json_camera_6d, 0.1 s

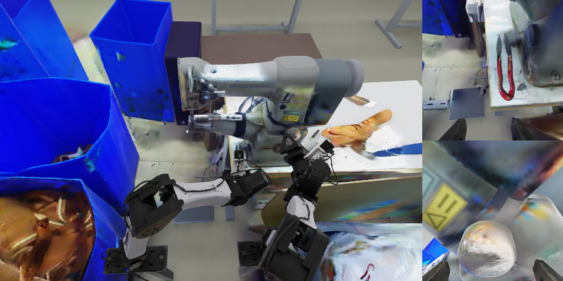R 292 1 829, -6 -81 59, 69 39 61, 80. L 93 120 896, 3 -28 96, 100 5 -2, 44. Camera 891, 0 -56 -83
{"right": {"position": [0.292, 0.001, 0.829], "rotation": [0.725, -0.444, -0.526, 0.685, 0.394, 0.613], "gripper": 0.080}, "left": {"position": [0.093, 0.120, 0.896], "rotation": [0.041, -0.958, -0.284, 0.999, 0.048, -0.018], "gripper": 0.044}}

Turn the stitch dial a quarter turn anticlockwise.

{"right": {"position": [0.297, -0.014, 0.827], "rotation": [0.712, -0.426, -0.558, 0.700, 0.375, 0.607], "gripper": 0.080}, "left": {"position": [0.093, 0.120, 0.896], "rotation": [0.043, -0.958, -0.282, 0.999, 0.050, -0.018], "gripper": 0.044}}
